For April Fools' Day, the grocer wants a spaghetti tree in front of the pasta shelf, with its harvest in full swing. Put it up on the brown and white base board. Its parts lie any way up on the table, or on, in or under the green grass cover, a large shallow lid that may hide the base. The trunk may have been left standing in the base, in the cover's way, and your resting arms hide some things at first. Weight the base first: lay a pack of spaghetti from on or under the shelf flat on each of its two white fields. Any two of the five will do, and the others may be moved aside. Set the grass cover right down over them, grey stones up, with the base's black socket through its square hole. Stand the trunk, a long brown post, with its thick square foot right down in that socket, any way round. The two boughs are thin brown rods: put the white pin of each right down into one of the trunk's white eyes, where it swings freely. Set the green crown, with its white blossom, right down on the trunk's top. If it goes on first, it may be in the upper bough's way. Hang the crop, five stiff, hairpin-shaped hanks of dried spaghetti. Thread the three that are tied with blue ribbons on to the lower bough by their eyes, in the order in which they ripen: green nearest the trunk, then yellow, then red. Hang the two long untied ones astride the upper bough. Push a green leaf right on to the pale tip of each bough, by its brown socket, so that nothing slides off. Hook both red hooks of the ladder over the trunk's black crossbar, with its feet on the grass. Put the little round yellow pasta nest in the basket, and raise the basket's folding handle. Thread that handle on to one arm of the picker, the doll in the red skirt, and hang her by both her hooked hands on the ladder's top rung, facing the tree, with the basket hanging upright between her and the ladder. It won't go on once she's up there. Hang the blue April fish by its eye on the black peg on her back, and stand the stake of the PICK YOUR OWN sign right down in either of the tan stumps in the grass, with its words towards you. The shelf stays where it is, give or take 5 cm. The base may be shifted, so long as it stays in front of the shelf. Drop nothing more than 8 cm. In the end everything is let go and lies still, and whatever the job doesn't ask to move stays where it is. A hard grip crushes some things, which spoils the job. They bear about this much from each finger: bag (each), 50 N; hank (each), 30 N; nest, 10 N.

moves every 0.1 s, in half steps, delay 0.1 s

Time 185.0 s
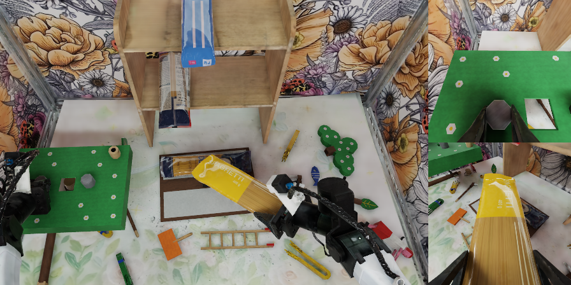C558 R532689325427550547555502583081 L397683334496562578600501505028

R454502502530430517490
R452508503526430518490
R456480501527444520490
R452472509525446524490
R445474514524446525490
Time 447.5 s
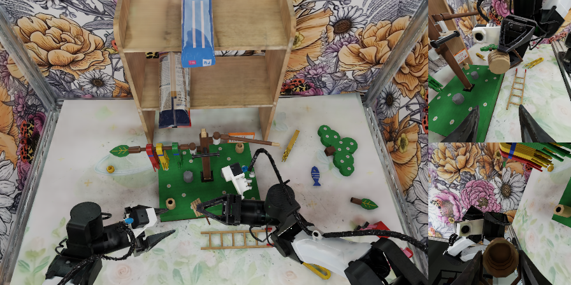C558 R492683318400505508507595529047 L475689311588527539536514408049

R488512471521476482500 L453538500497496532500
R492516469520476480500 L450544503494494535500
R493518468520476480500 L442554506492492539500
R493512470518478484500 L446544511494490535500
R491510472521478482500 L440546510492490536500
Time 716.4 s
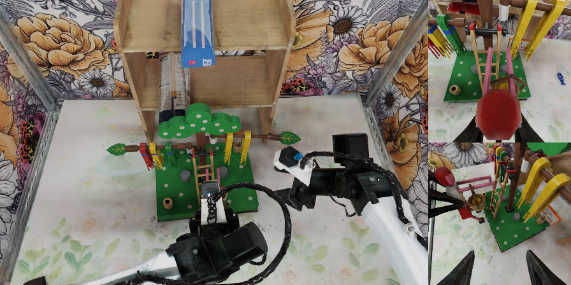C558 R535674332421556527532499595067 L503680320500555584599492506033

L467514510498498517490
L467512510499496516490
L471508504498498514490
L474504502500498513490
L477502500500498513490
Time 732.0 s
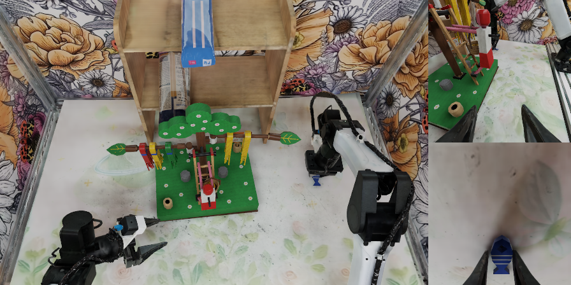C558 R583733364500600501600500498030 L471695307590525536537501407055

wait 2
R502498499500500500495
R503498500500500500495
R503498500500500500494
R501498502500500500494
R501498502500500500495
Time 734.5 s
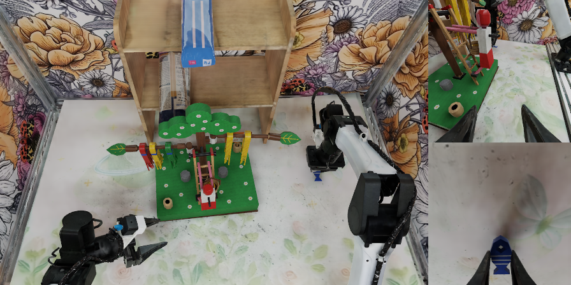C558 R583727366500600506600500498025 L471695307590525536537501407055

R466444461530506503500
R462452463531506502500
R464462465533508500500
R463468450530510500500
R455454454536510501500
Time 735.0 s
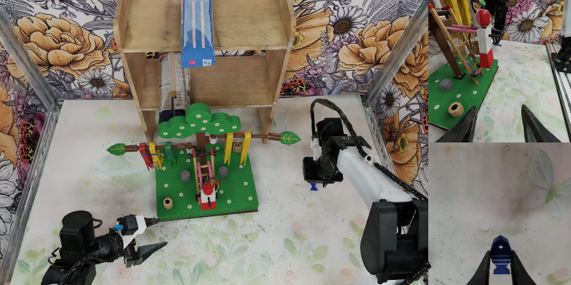C558 R575720353499598519600501498025 L471695307590525536537501407055

R455448464544512502500
R459452466543512500500
R456452468546514501500
R452450473547514500500
R455454476546514501500
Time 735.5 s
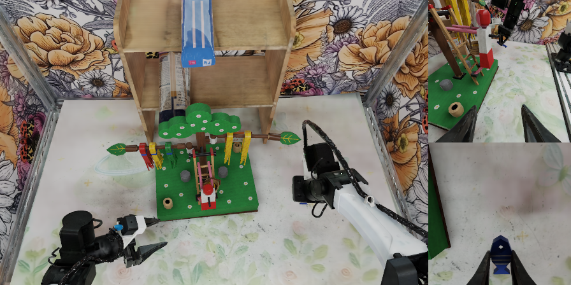C558 R565713341499593537600502498025 L471695307590525536537501407055

R453450478548516501500
R456448478552518503500
R460452480550518503500
R466450485546518505500
R472450493545520506500
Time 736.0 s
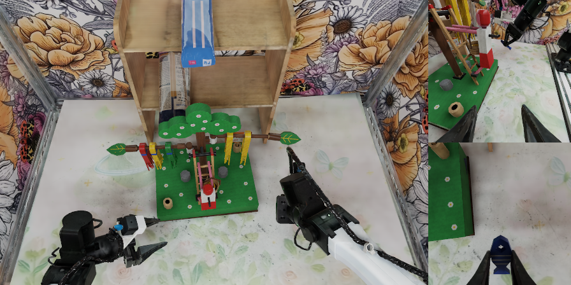C558 R552707332498582557600502500025 L471695307590525536537501407055

R473454490545518506500
R472454486543516508500
R464448482547516510500
R456442478551516512500
R455442476551514512500
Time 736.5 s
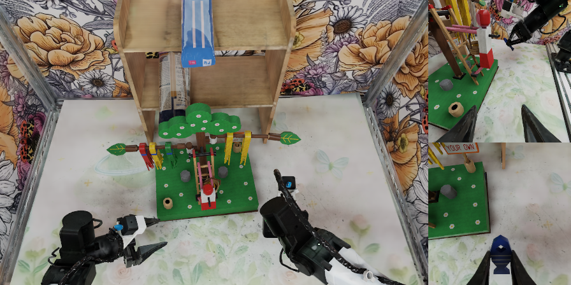C558 R542702325497570572600503502025 L471695307590525536537501407055

R456440475552516513500
R458440477552516516500
R455438474552514516500
R456442478548512517500
R456448481544512515500
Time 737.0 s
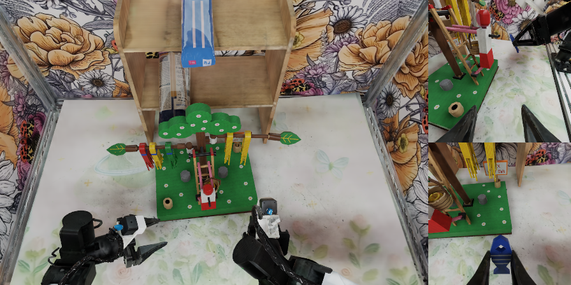C558 R528695316491551586600505508025 L471695307590525536537501407055

R457448482542510516500
R453444480540506517500
R442438483542504519500
R434438485542502519500
R440442490538504517500
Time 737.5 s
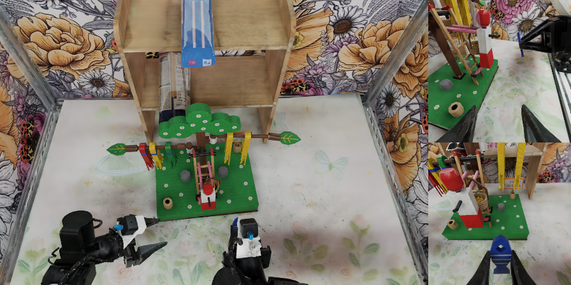C558 R515691310485534593599504515025 L471695307590525536537501407055

R446436501536506518500
R453430510536508521500
R452442516532502519500
R454456515526498515500
R468464511521498514500
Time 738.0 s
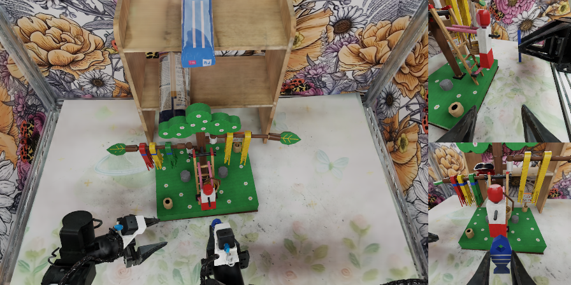C558 R503687310480518596598502520025 L471695307590525536537501407055

R486474518514500512500
R497480522511502512500
R503488528507502510500
R505496524505502506500
R506496518503502508500
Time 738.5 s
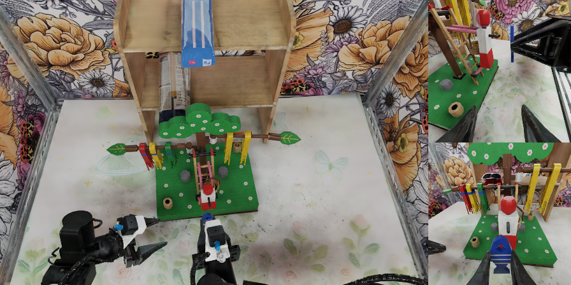C558 R499685313478512597598502522025 L471695307590525536537501407055

R509498516503504508500
R513498518503506508500
R516498518503506508500
R515498516502506509500
R513496510502504509500
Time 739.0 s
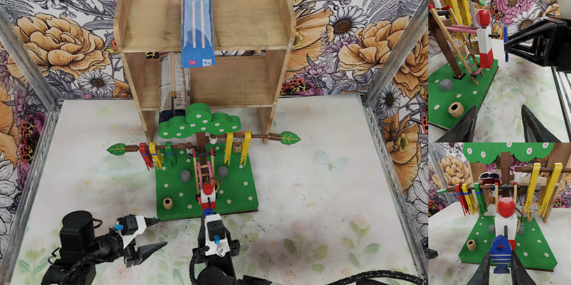C558 R499685316479511597598501521025 L471695307590525536537501407055

R509496506502502509500
R508496504502502509500
R510496503502502509500
R510496503502504509500
R510494503502504506500
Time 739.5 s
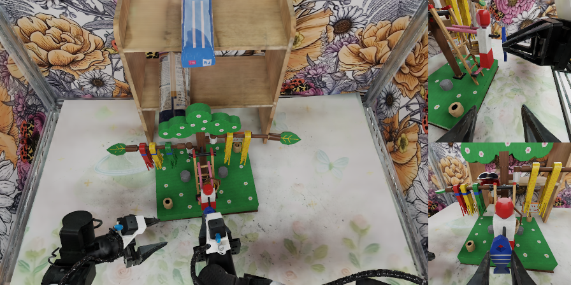C558 R500686317480511597598502520025 L471695307590525536537501407055

R507494502502502506500
R506494501
R506496501
R503494500
R503494500
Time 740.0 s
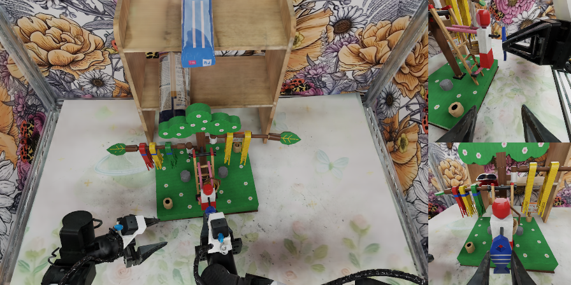C558 R500686317480510597598504520025 L471695307590525536537501407055

R503496500
R503496500
R503496500
R503496500
R503496500
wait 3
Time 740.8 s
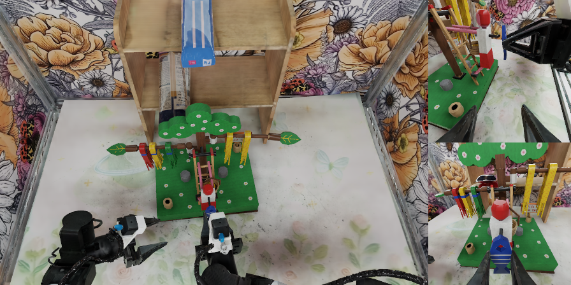C558 R500685317480510598598504520025 L471695307590525536537501407055

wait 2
R497504502
R495508506499502498500
R495508506
R495508504
R492508503
R491508502
R491508502
R491508502
R491506502
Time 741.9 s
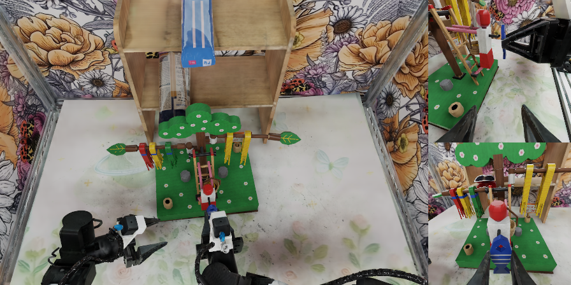C558 R501685318481510598598504519025 L471695307590525536537501407055

R493504500
hold
hold
hold
hold
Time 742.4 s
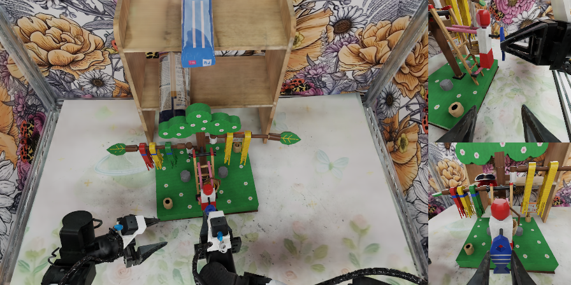C558 R500686318481510598598504518025 L471695307590525536537501407055

R498500501
R500502503500500497500
R500502503
R499502506
R500502507
R500500507500502497500
R499500508
R498500507
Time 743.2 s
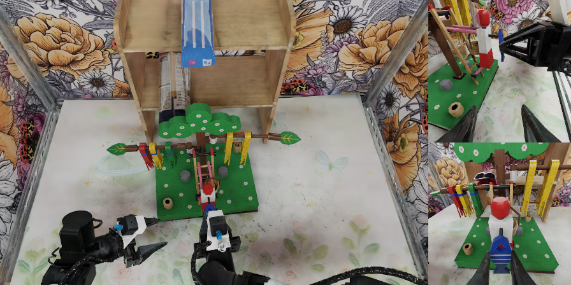C558 R500686319482511598598504518025 L471695307590525536537501407055

R502502509500502497500
R502502509
R501502512500504497500
R501502512
R501502512
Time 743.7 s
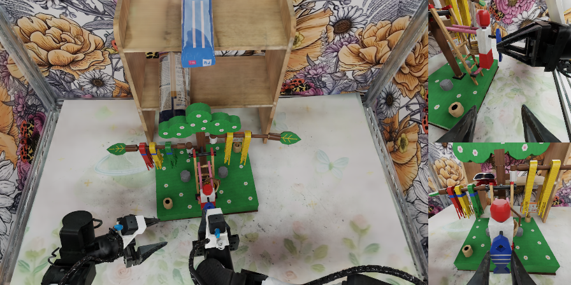C558 R499686320483511598599503517025 L471695307590525536537501407055

R503502510
R501500512499504498500
R498500511
R499502508
R504504505
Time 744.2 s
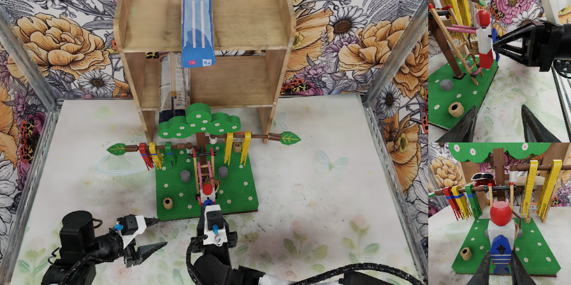C558 R499686322485511598599503515025 L471695307590525536537501407055

R504504502
R504502502
R504502502
R504502502
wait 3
R501500502502500499522
R501500502502500499522
R500502500502500499513
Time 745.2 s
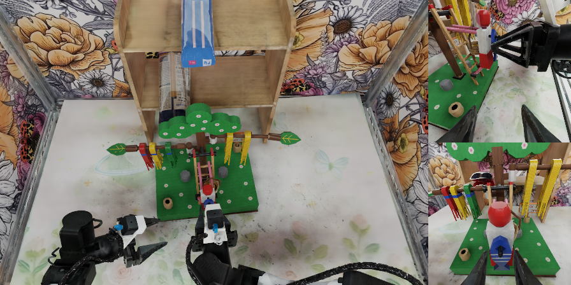C558 R499687322486511598599503514040 L471695307590525536537501407055

hold
hold
hold
hold
hold
